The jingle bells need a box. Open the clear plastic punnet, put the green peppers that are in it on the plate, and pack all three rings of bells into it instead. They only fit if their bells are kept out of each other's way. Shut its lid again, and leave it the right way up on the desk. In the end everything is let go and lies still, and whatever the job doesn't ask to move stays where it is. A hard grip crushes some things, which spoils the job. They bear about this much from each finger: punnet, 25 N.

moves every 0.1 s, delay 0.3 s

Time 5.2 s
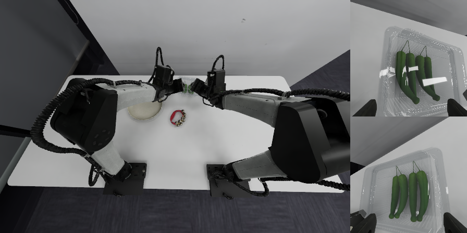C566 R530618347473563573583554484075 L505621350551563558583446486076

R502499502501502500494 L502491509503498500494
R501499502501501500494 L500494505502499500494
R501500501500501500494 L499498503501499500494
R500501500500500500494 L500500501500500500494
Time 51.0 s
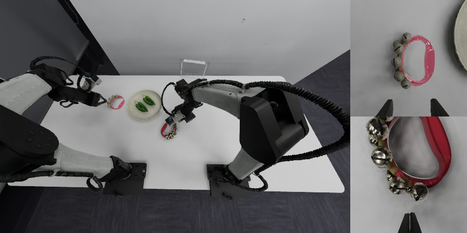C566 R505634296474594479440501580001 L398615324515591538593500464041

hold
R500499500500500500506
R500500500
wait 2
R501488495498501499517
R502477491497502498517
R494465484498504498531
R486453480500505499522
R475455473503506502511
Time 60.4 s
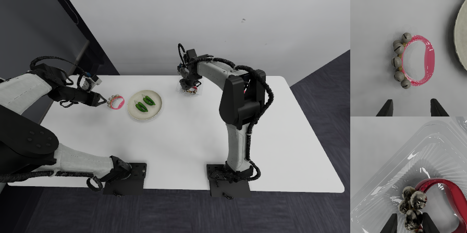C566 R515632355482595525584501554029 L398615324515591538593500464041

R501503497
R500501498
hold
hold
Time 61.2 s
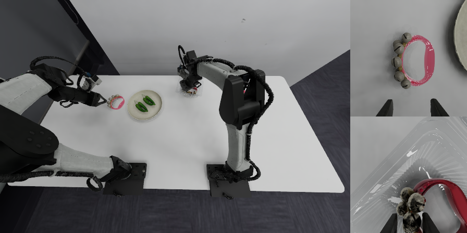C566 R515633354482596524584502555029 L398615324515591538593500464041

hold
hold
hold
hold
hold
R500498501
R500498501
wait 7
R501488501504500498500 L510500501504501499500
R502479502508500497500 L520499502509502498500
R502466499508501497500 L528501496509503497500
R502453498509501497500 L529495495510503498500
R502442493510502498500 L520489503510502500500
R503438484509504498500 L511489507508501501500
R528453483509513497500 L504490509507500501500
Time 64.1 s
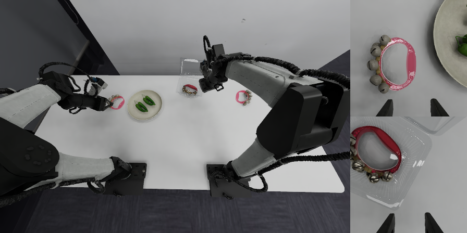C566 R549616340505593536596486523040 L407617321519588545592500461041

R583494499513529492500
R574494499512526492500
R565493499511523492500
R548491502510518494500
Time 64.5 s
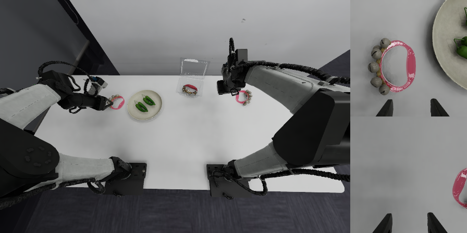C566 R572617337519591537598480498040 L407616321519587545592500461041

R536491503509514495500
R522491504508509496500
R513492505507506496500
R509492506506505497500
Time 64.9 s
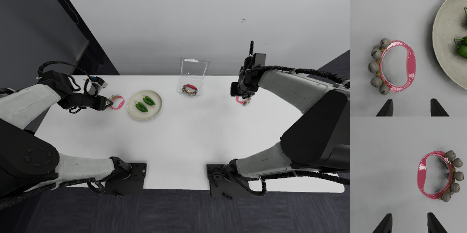C566 R590618334531588535594475478040 L407616321519587545592500461041

R508491506506505497500
R508491507506505497500
R508491507506505497500
R507492506506504497500
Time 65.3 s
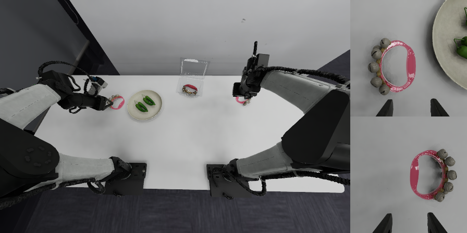C566 R593618334533588535594475475040 L407616321519587545592500461041

R505493505505503498500
R503495502503501498500
R501498500
hold
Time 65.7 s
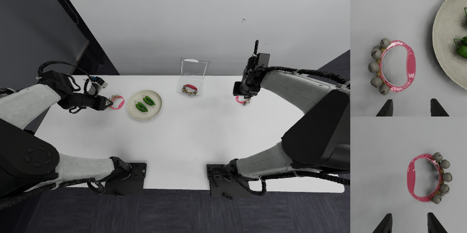C566 R594617335536586537592474471040 L407616321519587545592500461041

R500502499
hold
hold
hold
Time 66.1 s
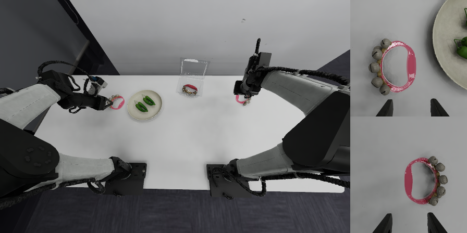C566 R595616336537584538591474469040 L407616321519587545592500461041

L500509508501499501500
L499516516503498502500
L502529521503499501500
L504542520
L506547513498498499500
L507543508497497499500
L505535507498497500500
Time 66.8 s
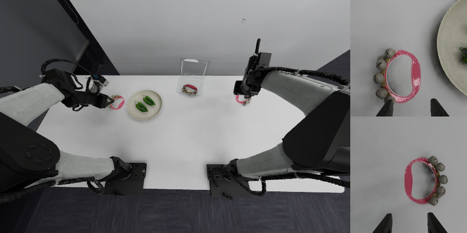C566 R595616336537585538591473469040 L407618326518586549591503460041

L503533506498496500500
L504534502497497500500
L505536498495497499500
L504529496495497499500
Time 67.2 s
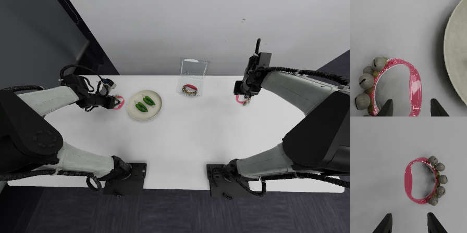C566 R595616336537585538591473469040 L409628330520586548591502459041

L502521495496497499500
L501516494497497500500
L501514493497497500500
L502515492496497500495
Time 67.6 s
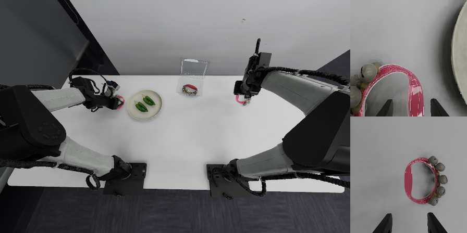C566 R595616336537584538592473470040 L411634332520586547591501458041

L502515491496497499495
L502513493496497499492
L501509496498498500492
L500504498499499500492
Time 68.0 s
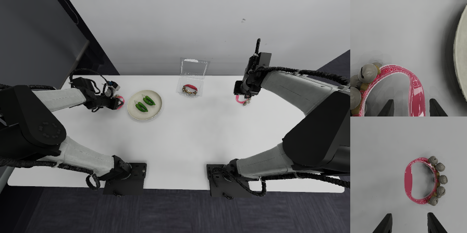C566 R595616336537584538592473470040 L410635332520586547591501459038

L500501500500500500492
L500500501500500500492
L500500500500500500492
L500499500500500500492
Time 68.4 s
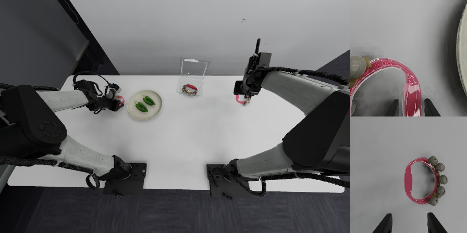C566 R595616336537584538592473470040 L411638330519587545592500461026

L500499500500500500492
L500499500500500500495
L500499500500500500495
L500500500500500500506
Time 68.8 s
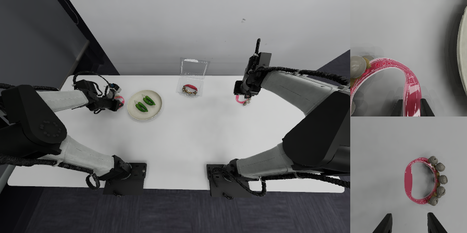C566 R595616336537585538592473470040 L411638330519587545592500461019

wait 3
L502488495497500499500
L504477490495499498500
L509458494496496498500
L512441500498493499500
L535439511503490501500
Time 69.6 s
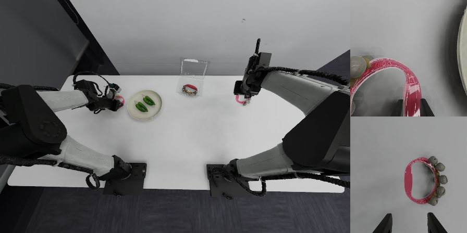C566 R595616336537585538592473470040 L411638330519588544592499461019

L553446518505487501500
L572463514503486500500
L576476509501485498500
L573481508501484498500
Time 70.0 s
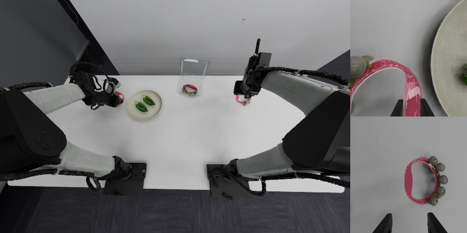C566 R595616336537585538592473470040 L418626331518589543594498466019

L571480510503483498500
L572476517507483495500
L573471526511483492500
L574470533513483489500
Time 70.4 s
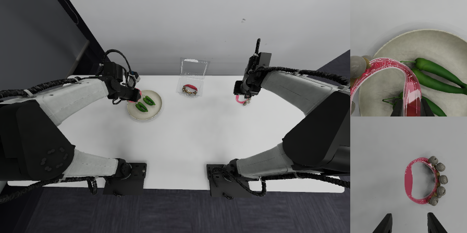C566 R595616336537585538592473470040 L448622333517590541595496470019

L574475535512483489500
L575479533511484489500
L576479533510484489500
L576478532511485488500
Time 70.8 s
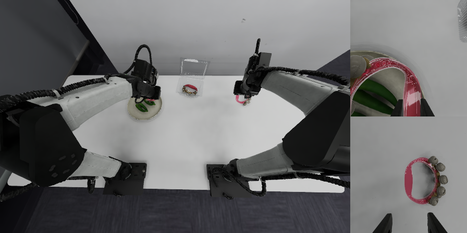C566 R595616336537585538592473470040 L476619335519587545597490477019

L576477532511486488500
L567478529510488489500
L559479527510490491500
L541480522509492493500
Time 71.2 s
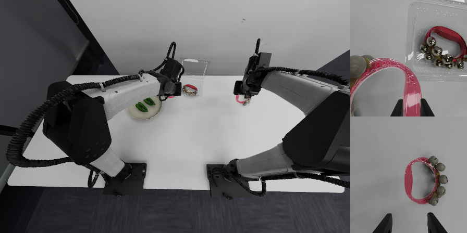C566 R595616336537585538592473470040 L503618340523584550597483485019

L528482519508494495500
L513484516506495497500
L505485515505496498500
L500487512505497499500
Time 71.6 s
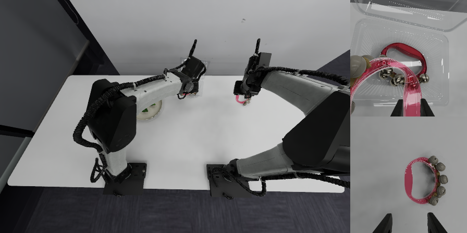C566 R595616336537585538592473470040 L523616345527579555596475489019

L499488510504497500500
L499489510504497500500
L499489510504497500500
L499490508504498500500
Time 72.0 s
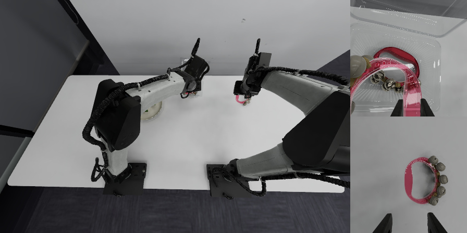C566 R595616336537585538592473470040 L525615346528578557596474490019

L498494505
L498498503
L499498502
L501498501
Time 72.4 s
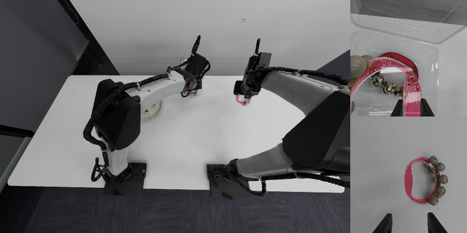C566 R595616336537585538592473470040 L525613348526576559596474491019

L501498501
L501498501
L501498501
L501498501
L501498501
L501498501
L502498500
L502498500
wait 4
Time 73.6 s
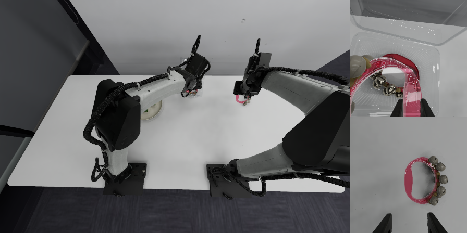C566 R595616336537585538592473470040 L525612348526576560596474491019

L498508507498498502500
L497516513497496505500
L498523521496495506500
L496532522494494508500
L493535518494494507500
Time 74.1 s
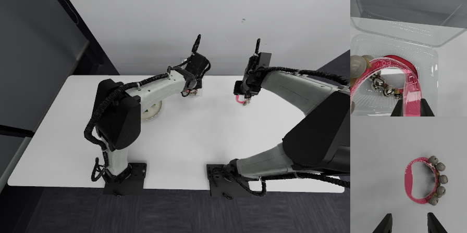C566 R595616336537585538592473470040 L526612350526575561596473491019

L491534515495494506500
L489531506496496504500
L490528503497497503500
L490528499496497503500
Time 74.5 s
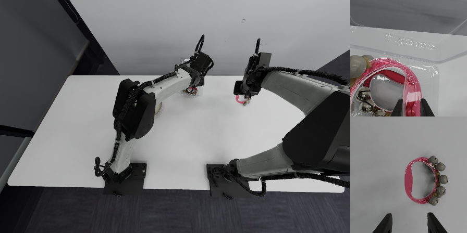C566 R595616336537585538592473470040 L530617357523575562597476493019

L489533497496497503500
L488534496495497504500
L487531496495497504500
L489524497496497503500
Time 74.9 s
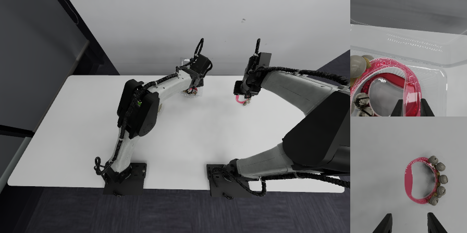C566 R595616336537585538592473470040 L530621359522576562597476494019

L489520497496497503500
L489521497496497503514
L489521497496497503511
L490520497496498503506
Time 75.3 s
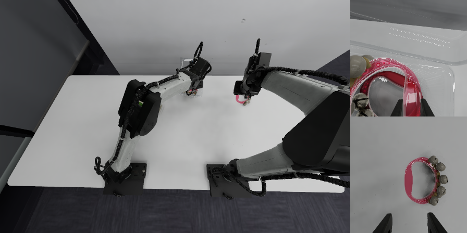C566 R595616336537585538592473470040 L529624359521576561597477495019

L492516497497498503500
L495508498
L499502498
hold
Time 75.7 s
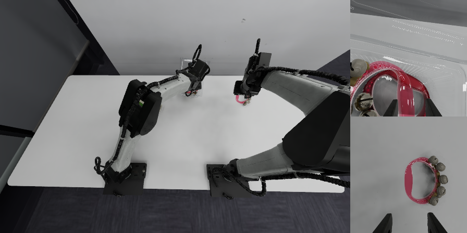C566 R595616336537585538592473470040 L527628358519578560598479497030

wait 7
L495491496498501501500
L490483494496500502500
L496461490499502500500
L503438488502504497500
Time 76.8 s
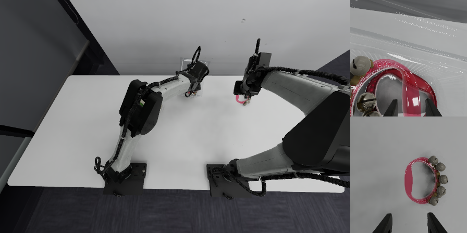C566 R595616336537585538592473470040 L526629358517579559598480498030

L506423495510513490495
L508411504519522483495
L498419512525533478494
L487432523529539476500
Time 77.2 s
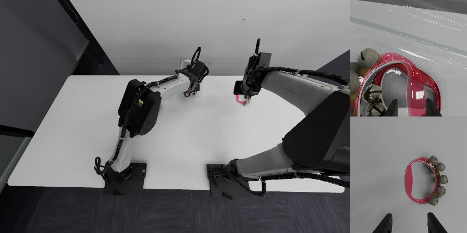C566 R595616336537585538592473470040 L524628355515581556599483498029

L477447528529540476492
L476451526530541476492
L483447521532543477493
L489440518534544477500
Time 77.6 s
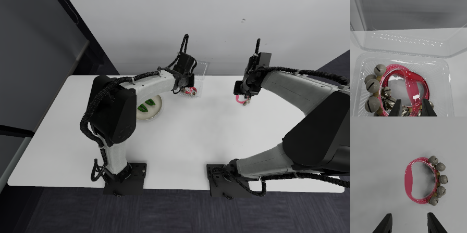C566 R595616336537585538592473470040 L517616357539570559592471474021

L491439520540543480494
L489451520542542484495
L489462524545539488495
L488463526547537491495
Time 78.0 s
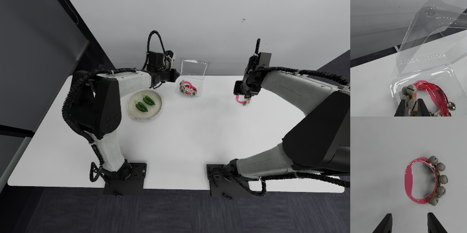C566 R595616336537585538592473470040 L503610367567549556574463444011

L490463524542529493500
L492465521534521495500
L499470508524515496500
L503476499517512498500
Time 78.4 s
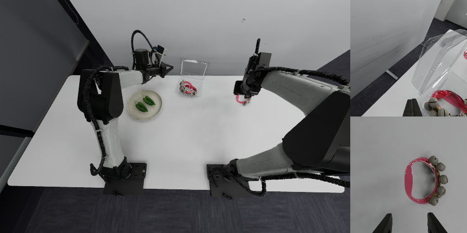C566 R595616336537585538592473470040 L496607379586524546551478417000

L505481494512510498506
L504483495510508499500
L503485496509507499500
L503486496509507499500
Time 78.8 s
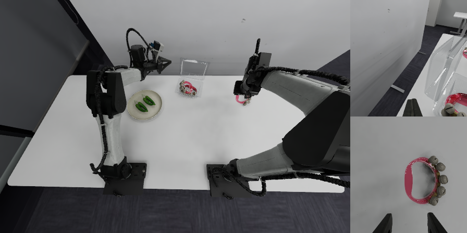C566 R595616336537585538592473470040 L494603384590514541542491410000

L502488497507505499500
L501493498505504499500
L499498499
hold
